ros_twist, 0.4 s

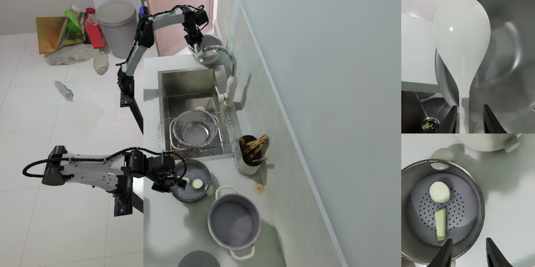R 248 -350 346, 45 -21 -87, -46 -89 -3, 40. L 458 509 358, 18 15 -97, 95 24 22, 31. Camera 324 -612 1245, 7 49 -87, 99 -14 0

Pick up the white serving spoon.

right_twist: {linear: {x: -0.003, y: 0.035, z: 0.040}, angular: {x: -0.02, y: -0.05, z: 0.41}}
right_gripper: {position: 0.040}
left_twist: {linear: {x: 0.000, y: 0.000, z: 0.001}, angular: {x: 0.01, y: 0.00, z: 0.00}}
left_gripper: {position: 0.030}
